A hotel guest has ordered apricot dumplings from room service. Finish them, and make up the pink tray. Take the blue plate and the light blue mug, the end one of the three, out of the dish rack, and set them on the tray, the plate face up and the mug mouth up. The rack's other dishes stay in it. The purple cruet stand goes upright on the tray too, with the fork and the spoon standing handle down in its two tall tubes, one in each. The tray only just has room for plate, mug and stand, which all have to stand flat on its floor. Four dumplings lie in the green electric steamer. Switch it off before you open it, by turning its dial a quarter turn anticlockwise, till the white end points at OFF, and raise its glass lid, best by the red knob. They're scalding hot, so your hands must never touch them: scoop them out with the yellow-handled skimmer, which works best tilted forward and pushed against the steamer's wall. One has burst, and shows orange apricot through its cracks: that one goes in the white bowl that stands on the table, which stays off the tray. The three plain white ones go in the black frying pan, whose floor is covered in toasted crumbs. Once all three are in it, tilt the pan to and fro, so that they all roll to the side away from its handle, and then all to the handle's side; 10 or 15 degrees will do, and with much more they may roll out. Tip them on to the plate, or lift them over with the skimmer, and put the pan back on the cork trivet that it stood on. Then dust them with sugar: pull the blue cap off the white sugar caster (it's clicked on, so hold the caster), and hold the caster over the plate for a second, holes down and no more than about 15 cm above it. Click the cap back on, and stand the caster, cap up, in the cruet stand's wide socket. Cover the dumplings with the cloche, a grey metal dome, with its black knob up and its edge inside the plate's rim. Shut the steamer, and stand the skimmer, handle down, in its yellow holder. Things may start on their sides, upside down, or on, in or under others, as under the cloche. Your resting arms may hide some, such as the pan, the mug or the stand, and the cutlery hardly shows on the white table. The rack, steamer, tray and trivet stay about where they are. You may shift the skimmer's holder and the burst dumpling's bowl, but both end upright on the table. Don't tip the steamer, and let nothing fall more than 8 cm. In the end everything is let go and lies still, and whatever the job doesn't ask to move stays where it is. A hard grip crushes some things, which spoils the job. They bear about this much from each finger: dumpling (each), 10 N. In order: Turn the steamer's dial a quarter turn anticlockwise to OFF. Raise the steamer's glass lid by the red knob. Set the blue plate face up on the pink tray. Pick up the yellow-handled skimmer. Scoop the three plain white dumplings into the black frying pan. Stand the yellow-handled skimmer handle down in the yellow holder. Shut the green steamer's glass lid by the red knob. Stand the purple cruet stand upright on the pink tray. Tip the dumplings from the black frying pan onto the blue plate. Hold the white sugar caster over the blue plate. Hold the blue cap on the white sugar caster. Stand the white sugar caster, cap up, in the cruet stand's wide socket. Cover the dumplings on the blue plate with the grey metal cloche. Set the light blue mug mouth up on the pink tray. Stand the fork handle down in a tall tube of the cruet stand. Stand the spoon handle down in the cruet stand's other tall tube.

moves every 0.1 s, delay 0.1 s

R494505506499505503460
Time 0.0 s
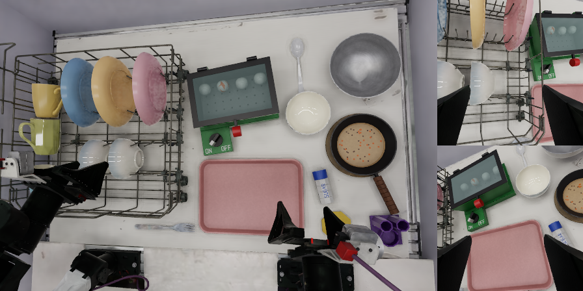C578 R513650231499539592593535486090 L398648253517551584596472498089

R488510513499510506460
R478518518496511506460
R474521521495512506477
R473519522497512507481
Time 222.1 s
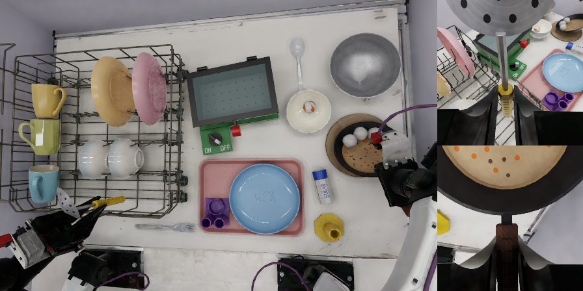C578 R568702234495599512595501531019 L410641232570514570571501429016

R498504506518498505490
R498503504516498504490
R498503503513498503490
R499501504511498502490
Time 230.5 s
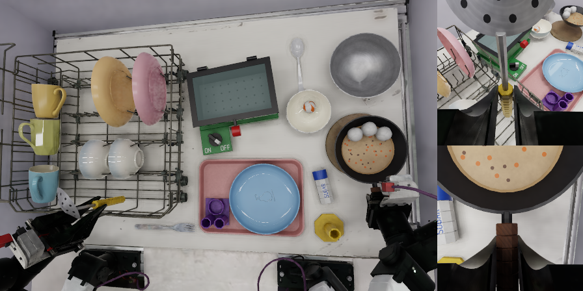C578 R559704232494569572600500509019 L410641232570514570571501429016

R503499505515501498490
R502500504513501498490
R502501503510501498490
R502499503508501498490
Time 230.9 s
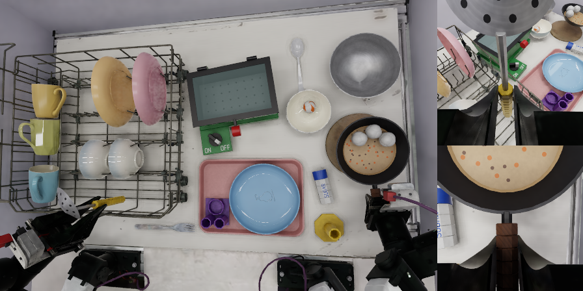C578 R559705232494563578600501507019 L410641232570514570571501429016

R502498503506501498490
R502497503505501498490
R502498503505501498490
R502499502504501498490
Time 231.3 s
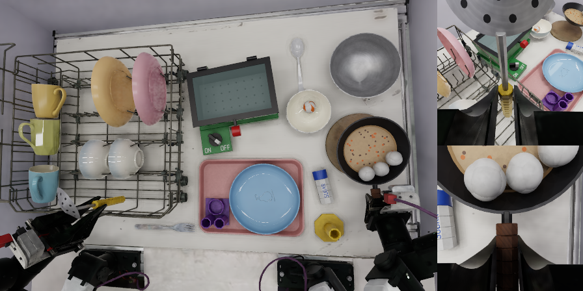C578 R559705232494560579600501508019 L410641232570514570571501429016

R502499502504501498490
R501500502503501498490
R502499502502501498490
R502498502
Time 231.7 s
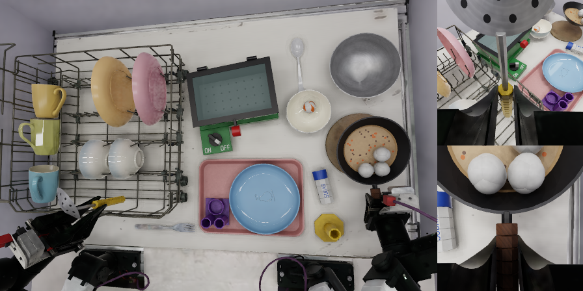C578 R559705233495558581600499507019 L410641232570514570571501429016

hold
hold
hold
hold
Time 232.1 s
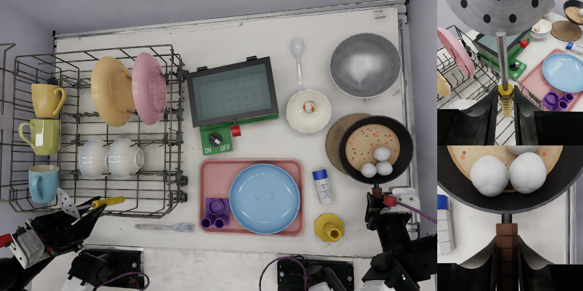C578 R560705233496557582600498506019 L410641232570514570571501429016

hold
R500501499
hold
hold
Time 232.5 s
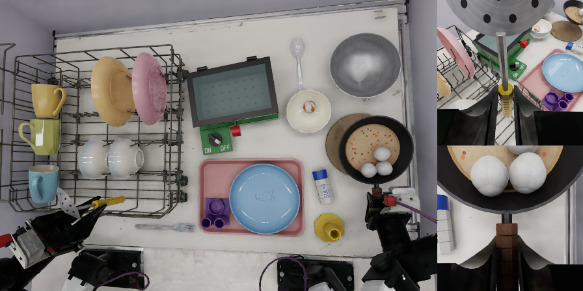C578 R560705233496557582600498506019 L410641232570514570571501429016

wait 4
R497501499501498503490
R494500500502496506490
R493500500502496507490
R495500501503496509490
R498498502503496509490
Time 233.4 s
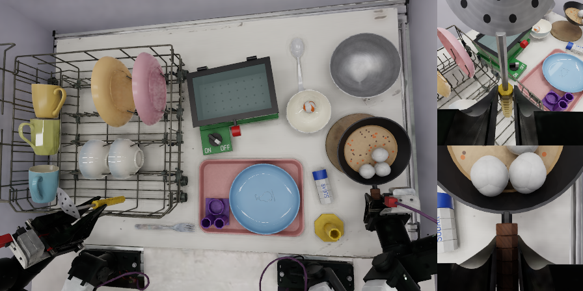C578 R558706232493557582600503507019 L410641232570514570571501429016

R502496503504497508490
R505494505504497506490
R504491506504497504490
R502491506504496502490
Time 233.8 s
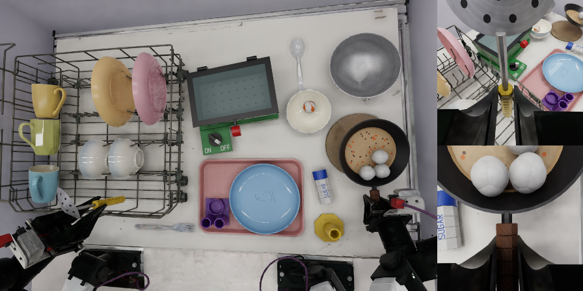C578 R559707232488557582599511506019 L410641232570514570571501429016

R501491506504497501490
R501492505504497501490
R501492505503497501490
R501492505503497500490
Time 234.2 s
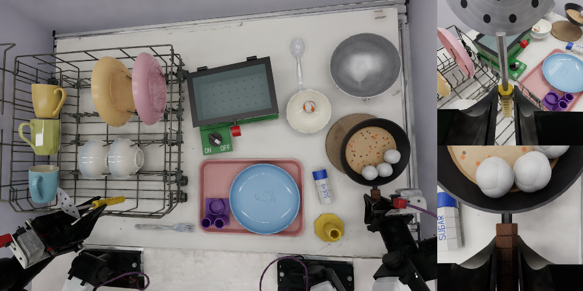C578 R559707232487556582599512507019 L410641232570514570571501429016

R501493504503498500490
R500495503
R500498501
hold
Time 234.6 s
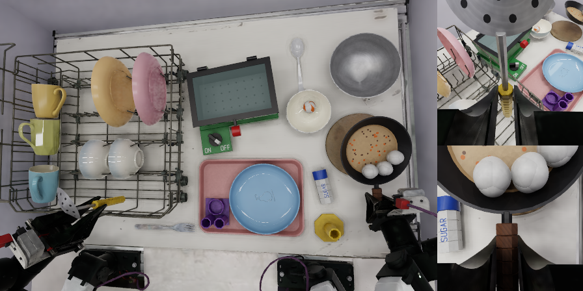C578 R559705233486553583599512509019 L410641232570514570571501429016

hold
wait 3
R503501498497502497490
R505501497495504494490
R503499497494505490490
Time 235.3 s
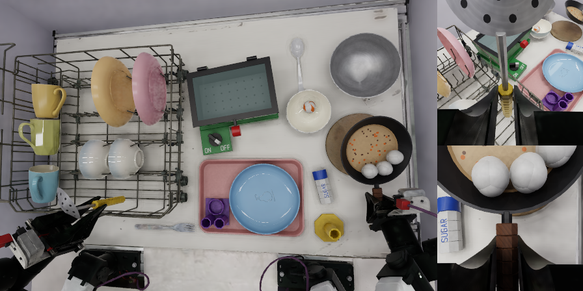C578 R559705233486554583599512509019 L410641232570514570571501429016

R501497496494505487490
R494497496494501487490
R489501494493499490490
R484507492491495493490
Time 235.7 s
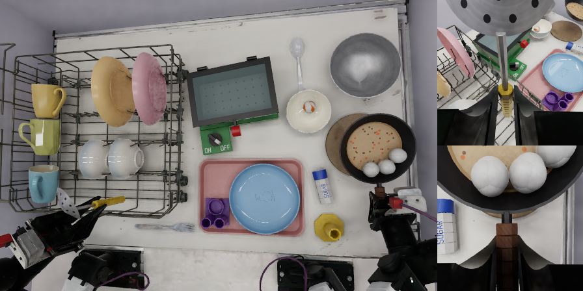C578 R559700234493555583599498510019 L410641232570514570571501429016

R481508491491491495490
R482504492491487495490
R484498495492485495490
R486492499494482494490
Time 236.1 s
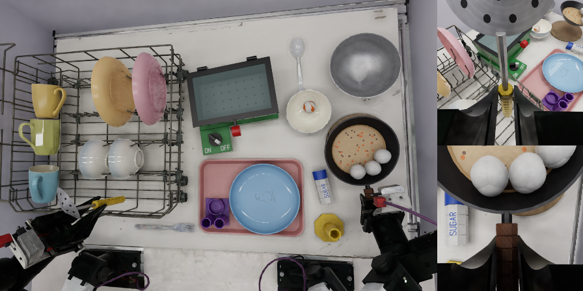C578 R553700233485560578598496521019 L410641232570514570571501429016

R485492500494481495490
R482496498494480496490
R479496498494479497490
R478497498495478498490
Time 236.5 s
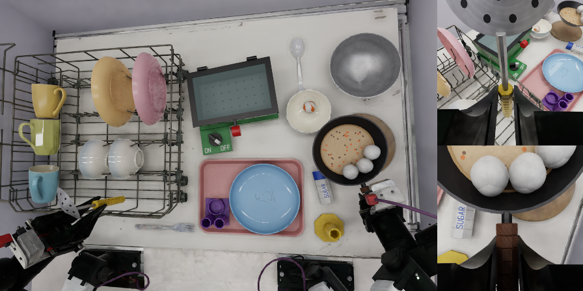C578 R551697234476564573593493537019 L410641232570514570571501429016

R478498499495477498490
R477501499495477499490
R476502498495477499490
R476504498495478499490
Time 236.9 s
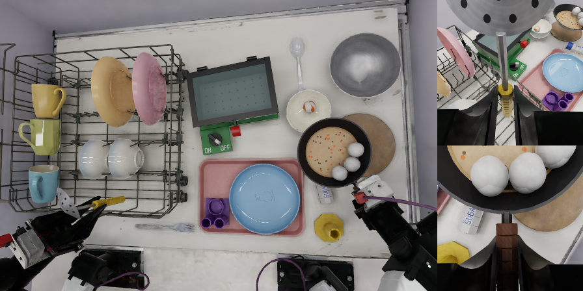C578 R547695235462567563581492558019 L410641232570514570571501429016

R477505497495478499490
R477508497495478499490
R477511496494478499490
R477513495493478499490
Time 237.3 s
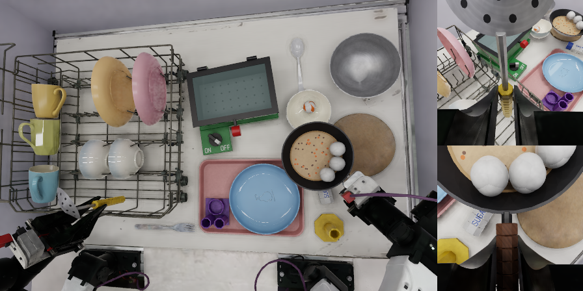C578 R542696237451569553567492574019 L410641232570514570571501429016

R478514494493478499490
R480515493492480499490
R482515491492483499490
R484513490492485498490
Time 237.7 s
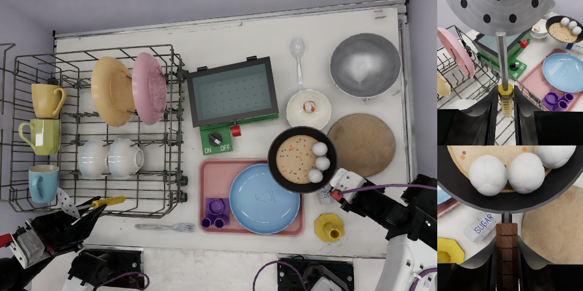C578 R538699239442570543553492584019 L410641232570514570571501429016

R489510489492490498490
R490508489492491498490
R490509489492491499490
R488510488491490499490
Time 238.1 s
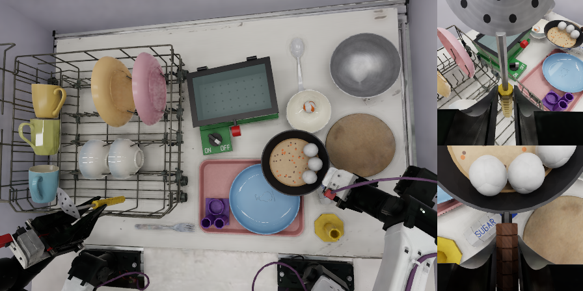C578 R535700240439571536544492590019 L410641232570514570571501429016

R487511488491490499490
R489510487491492499490
R491507486492494499490
R494506486492496499490
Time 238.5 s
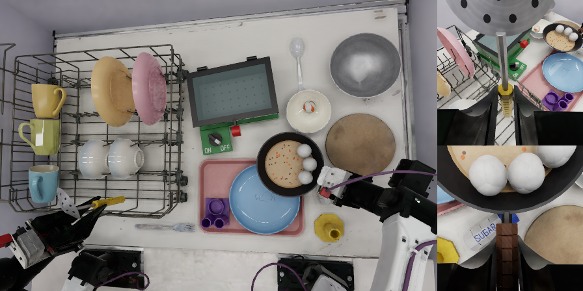C578 R533702241437571531538493592019 L410641232570514570571501429016

R495505486492497499490
R495505486492498499490
R494505485492498499490
R494504486493498500490
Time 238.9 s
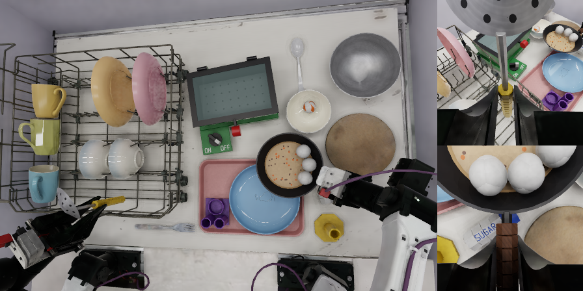C578 R533702240437572528536495593019 L410641232570514570571501429016

R496503489494499500490
R497503492496500500490
R498502496
R499502498
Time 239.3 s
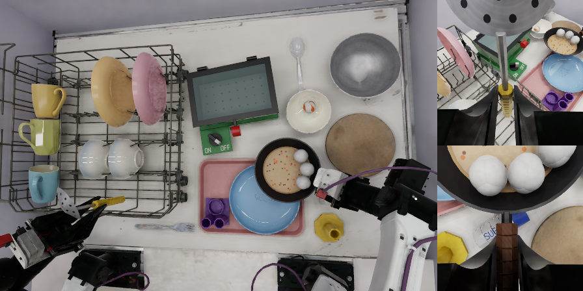C578 R532703237437574524534499594019 L410641232570514570571501429016

R499501499
hold
hold
hold
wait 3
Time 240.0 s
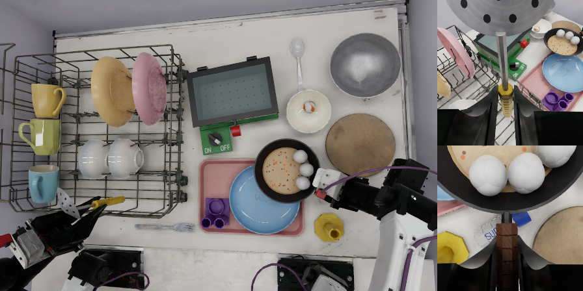C578 R532703237437574524534499594019 L410641232570514570571501429016

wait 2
R502500503503500498490
R505500505505500496490
R505499505507500493490
R506496506509500491490
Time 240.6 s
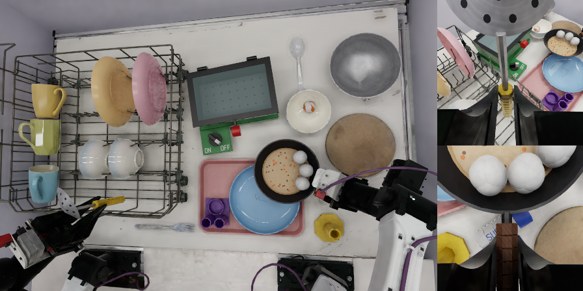C578 R532704237438574524535498594019 L410641232570514570571501429016

R506495506510500489490
R506495507510500489490
R506497507509500489490
R506497507509500489490
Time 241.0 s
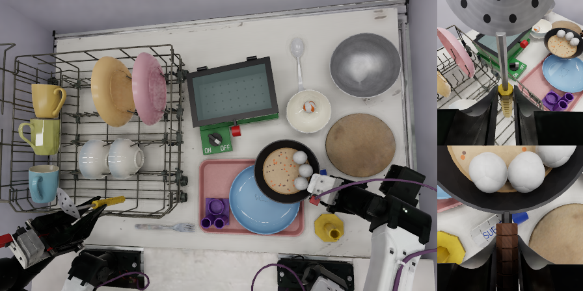C578 R532703237444577530534488593019 L410641232570514570571501429016

R506497507509500489490
R507496506509501489490
R507496507509501490490
R507496508509501490490
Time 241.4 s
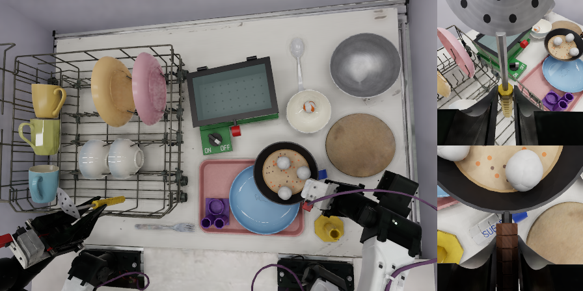C578 R532703236450579535533481592019 L410641232570514570571501429016

R506496508509501490490
R506496508509501489490
R507495507510501489490
R508494508510501489490
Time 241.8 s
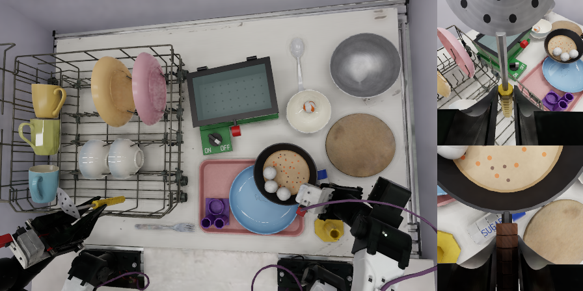C578 R531703235456581539531473591019 L410641232570514570571501429016

R508494508510502489490
R507493509510502488490
R506492509511502487490
R507490509512502487490
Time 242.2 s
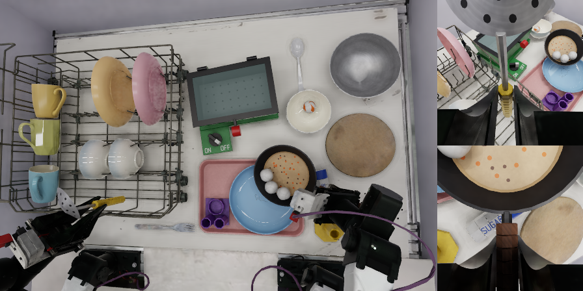C578 R531702234462582544528465589019 L410641232570514570571501429016

R508489509512503487490
R508488509512503486490
R508488509513503486490
R507488509513503486490
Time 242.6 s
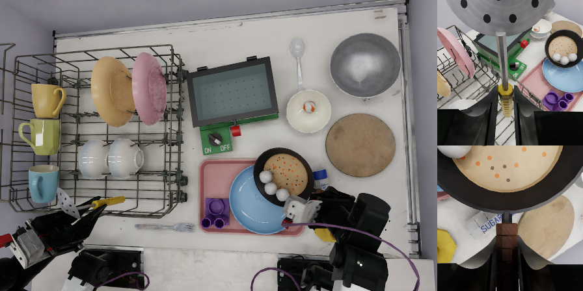C578 R530701233470581550523456587019 L410641232570514570571501429016

R508488509513504486490
R507487510513504487490
R507485510513504487490
R508484510513505488490
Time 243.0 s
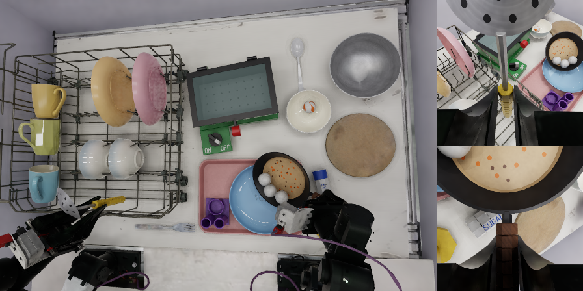C578 R528701231477581555517448584019 L410641232570514570571501429016

R508483511514505488490
R509482511514506488490
R509482512514506489490
R509480512514506489490
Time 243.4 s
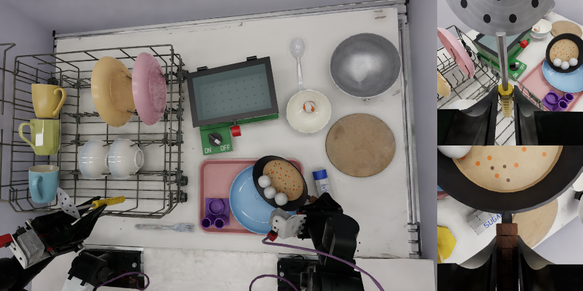C578 R527700230483579559512442581019 L410641232570514570571501429016

R509480512514507489490
R508479512514507489490
R508478511515507490490
R508478510515508490490
